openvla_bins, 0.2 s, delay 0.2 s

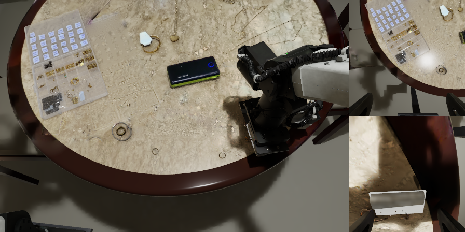R 193 48 582, 4 49 87, 15 86 -49, 83. L -327 -116 374, 11 -1 99, 99 6 -11, 94. Camera 568, -7 -45 -89

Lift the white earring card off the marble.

128 128 128 128 128 128 198 128 128 128 128 128 128 255
